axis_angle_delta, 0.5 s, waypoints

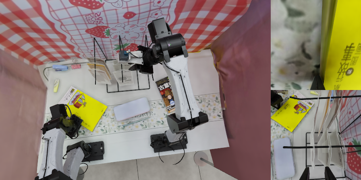R 340 -67 304, 8 65 -76, 100 -5 6, 24. L 136 257 20, 1 -6 -100, 79 -61 5, 0. Camera 101 -53 910, 22 -3 -98, -12 -99 0

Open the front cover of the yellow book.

right position: 0.0 0.0 0.0; rotation: -0.67 0.03 0.74 0.9; gripper: 2.4
left position: 2.4 -1.8 5.3; rotation: -0.62 -0.79 -0.04 13.7
